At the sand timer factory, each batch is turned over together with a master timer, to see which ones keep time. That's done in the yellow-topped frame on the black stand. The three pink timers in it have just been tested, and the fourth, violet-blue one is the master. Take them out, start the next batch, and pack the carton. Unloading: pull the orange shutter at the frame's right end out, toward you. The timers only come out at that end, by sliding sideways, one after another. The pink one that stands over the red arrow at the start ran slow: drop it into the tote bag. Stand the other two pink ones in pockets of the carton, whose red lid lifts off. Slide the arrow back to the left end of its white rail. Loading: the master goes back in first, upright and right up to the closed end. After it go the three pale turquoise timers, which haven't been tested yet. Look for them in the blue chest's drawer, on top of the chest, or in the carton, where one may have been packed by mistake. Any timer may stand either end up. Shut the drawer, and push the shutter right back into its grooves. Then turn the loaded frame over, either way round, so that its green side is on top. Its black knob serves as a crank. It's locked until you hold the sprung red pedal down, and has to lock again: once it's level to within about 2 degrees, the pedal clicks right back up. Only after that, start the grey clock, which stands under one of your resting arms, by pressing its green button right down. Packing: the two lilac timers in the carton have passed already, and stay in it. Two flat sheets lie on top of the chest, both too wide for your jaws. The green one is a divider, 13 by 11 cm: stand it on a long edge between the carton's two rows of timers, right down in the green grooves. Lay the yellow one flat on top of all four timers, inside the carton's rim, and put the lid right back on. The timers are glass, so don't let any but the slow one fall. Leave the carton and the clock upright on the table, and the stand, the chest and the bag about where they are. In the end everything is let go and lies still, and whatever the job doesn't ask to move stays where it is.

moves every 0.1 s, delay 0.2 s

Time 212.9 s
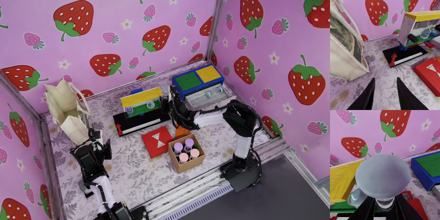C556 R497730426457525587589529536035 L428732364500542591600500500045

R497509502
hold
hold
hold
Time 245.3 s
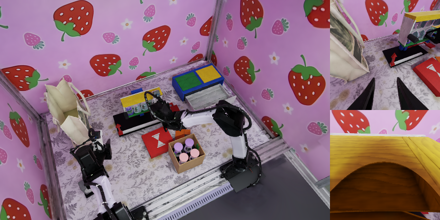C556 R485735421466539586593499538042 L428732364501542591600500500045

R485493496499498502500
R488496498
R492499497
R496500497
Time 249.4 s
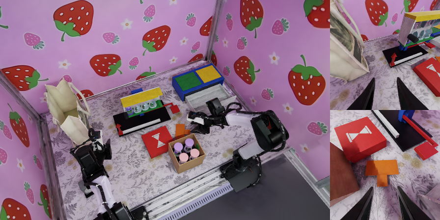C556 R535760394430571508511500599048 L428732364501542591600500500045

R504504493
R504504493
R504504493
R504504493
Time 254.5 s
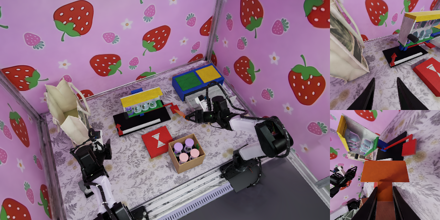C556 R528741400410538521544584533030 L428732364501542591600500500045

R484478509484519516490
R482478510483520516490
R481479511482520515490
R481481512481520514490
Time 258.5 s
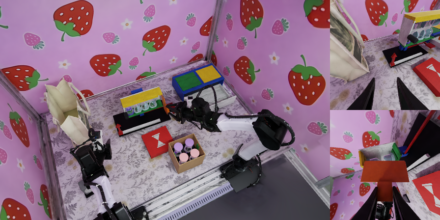C556 R502723402414525544514595473030 L428732364501542591600500500045

R497484499504499504490
R493487498504499504490
R489489496505499505490
R485492495506499505490
R481494495506499506490
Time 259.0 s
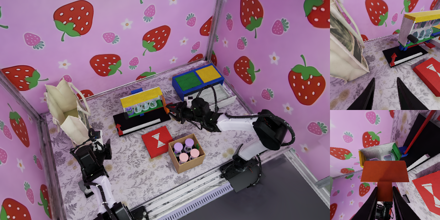C556 R502723402415525545514595473030 L428732364501542591600500500045

R483494496506498506490
R487492497505498506490
R496495503504499505490
R499501505504499504490
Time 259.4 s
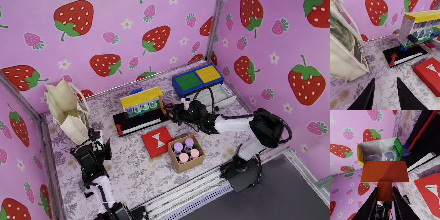C556 R498723400414522546513596477030 L428732364501542591600500500045

R498501504504499504490
R498500503504499503490
R498503504507499505490
R498505505510499506490
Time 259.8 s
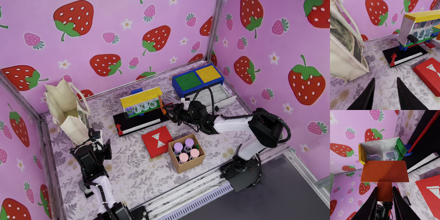C556 R498723400414521546511597478030 L428732364501542591600500500045

R498505505510499506490
R498505505511499506490
R499506504511499506490
R499506504511499506490
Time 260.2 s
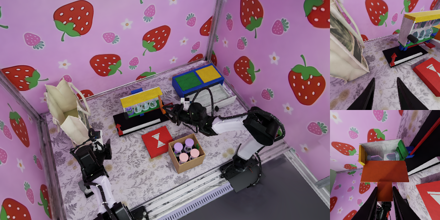C556 R497724401413515547509598485030 L428732364501542591600500500045

R500504502508499505490
R500502502506499503490
R501502501504499503490
R501503500503499504490
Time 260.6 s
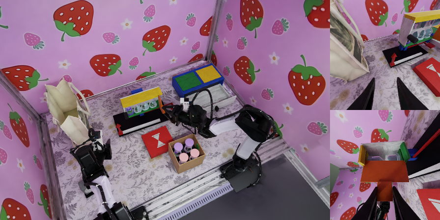C556 R497725403413508548505600492030 L428732364501542591600500500045

R500503500502499505490
R500503499501499505490
R501502499500499504490
R501502499500499503490
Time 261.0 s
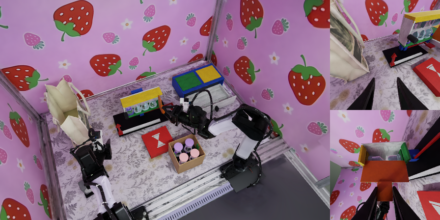C556 R496726403413505548502600494030 L428732364501542591600500500045

R501502499499499503490
R501502498499499503490
R501502498
R501501498
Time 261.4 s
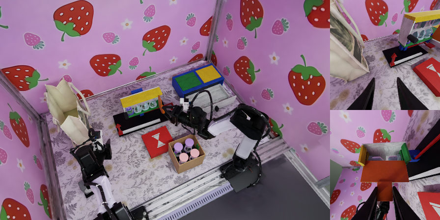C556 R496726403413503549501600495030 L428732364501542591600500500045

hold
hold
hold
hold
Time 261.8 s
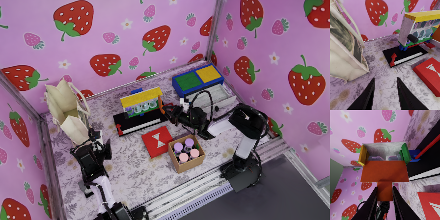C556 R497726403412502548500600496030 L428732364501542591600500500045

hold
hold
hold
L506497504501492500500
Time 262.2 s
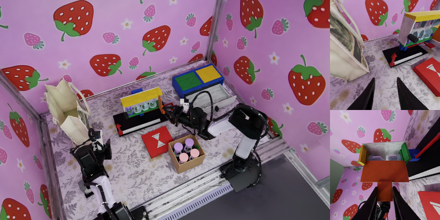C556 R497726403412502548499600494030 L428732364501542591600500500045

L511493509502484500500
L523488512503483500500
L523485511504482500500
L510489506503483500500
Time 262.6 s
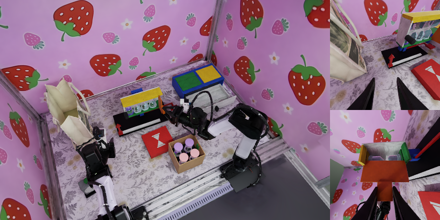C556 R497726403412502548499600494030 L433731366498543590600500502045

L505484507504483500500
L504476510505482500500
L505472511506485500500
L505469519508483499500
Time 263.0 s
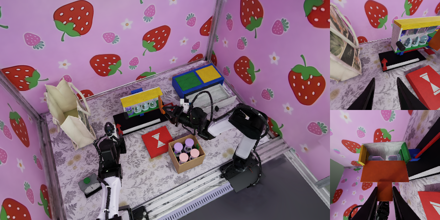C556 R497726403412502548499600494030 L442729369489541590599501511045

L501476524508479498500
L507488531507479498500
L509492535508479498500
L502492527508482498500
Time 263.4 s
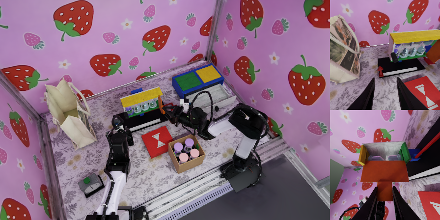C556 R497726403412502548499600494030 L449722376480537591598501521045

L499496527507486499500
L499500529505491499500
L500501527504494500500
L496504527502496500500
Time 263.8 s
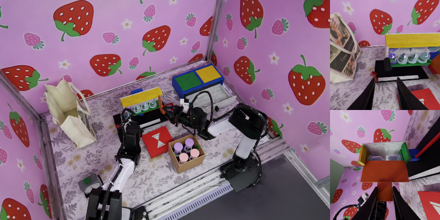C556 R497726403412502548499600494030 L453725385470536588595500532045

L491503527502497500500
R498499505505498501490 L491498522503497500500
R496499509509497502490 L493496514503498500500
R492503516508497501490 L497494506503499500500
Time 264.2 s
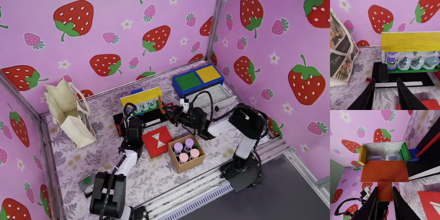C556 R497726403412502548499600494030 L453729393468537587594501535045

R489505521505499500490 L498492505503499500500
R487503526 L498493504
R487503529 L498494504
R490502522501502498490 L497495503
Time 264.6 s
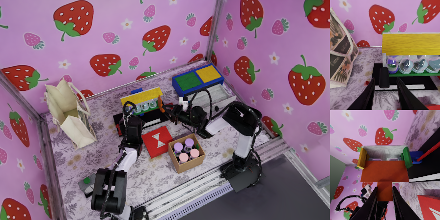C556 R496727406411498546497600499030 L452729395467536587594501535045

R493501515 L497498502
R495502509 L498501501
R495502509
R495502509
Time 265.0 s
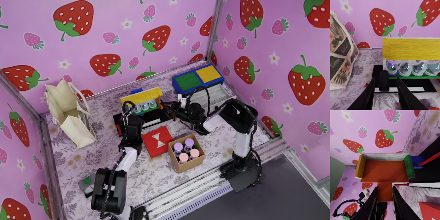C556 R494727411411497546497600500030 L452728395467535588593500536045

R495502509
R496502507500502498518
R497502505500501499518
R498504504500501498513
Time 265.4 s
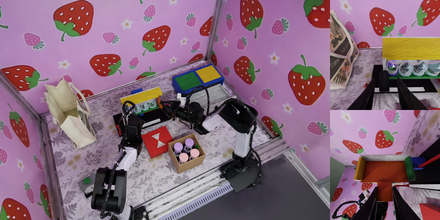C556 R493727412411497546497600500031 L452728396467535588593500536045

R502512501498501497500
R503512500498501497500
R503511500498501497500
R503511500498501497500
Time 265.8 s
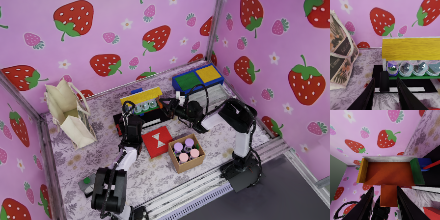C556 R492725413411495546495600502046 L452728396466535587593500536045

R503511499498501497500
R515515492499500495500
R527517485499500494500
R532513482500499494500
R533508483503499489500
R532515485505498482500
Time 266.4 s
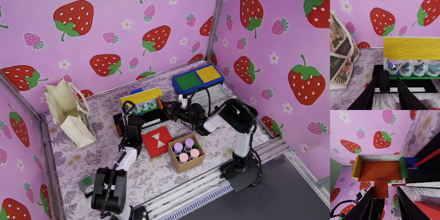C556 R497730411412500547500600500046 L452728396466535587593500536045

R532514487508498477500
R533516488509497473500
R533515488510498472500
R532516487509498473500
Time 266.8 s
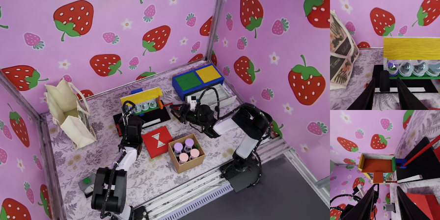C556 R508731408413509549514599507046 L452728396466535587593500536045

R527518487507498477500
R523518490504498481492
R520517492502499485492
R518512493501499489484
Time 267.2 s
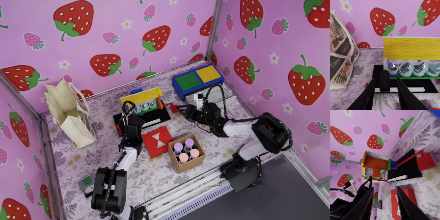C556 R517730406417520551534592519045 L452728396466535587593500536045

R515508493501499492484
R513506494500499494484
R511505494500499495484
R511504493500499496487
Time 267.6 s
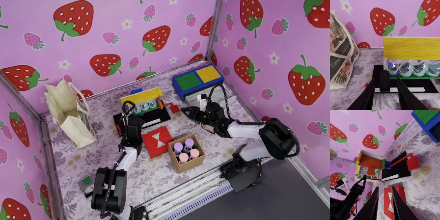C556 R522732405419526553543588522024 L452728396466535587593500536045

R511503493500498496490
R508503493500498497493
R505504494499498497500
R502506493498498498500
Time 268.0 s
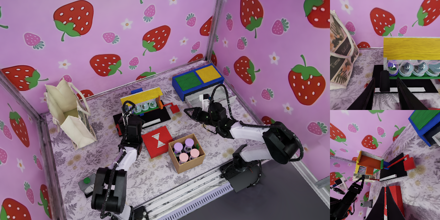C556 R525732405421527555545586524002 L452728396466535587593500536045

R501505494498498499500
R501503494
R501503494
R501502495
